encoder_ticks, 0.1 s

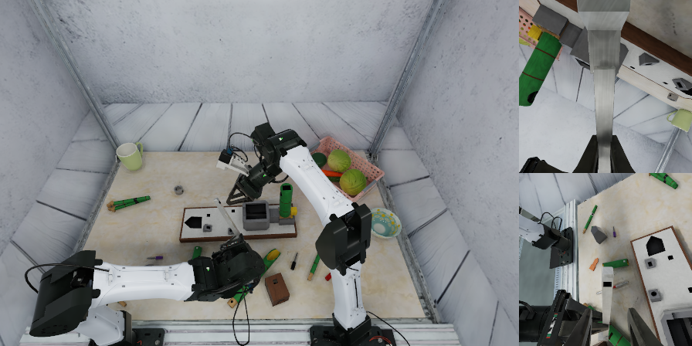R joints 30 116 123 -82 -49 -36, 306 11 268, -22 74 -64, 89 -11 -44, 32. L joints -73 91 54 -13 -55 105, 240 -5 159, 89 -11 -44, -12 88 -45, 12. Camera -127 -64 881, 65 0 -76, -1 -100 0
2384,3373,3445,1115,1488,1634,32,1222,3087,2664,1899,1418,3245,12

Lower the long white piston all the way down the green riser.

2394,3368,3429,1139,1493,1651,32,1222,3087,2664,1899,1418,3245,0
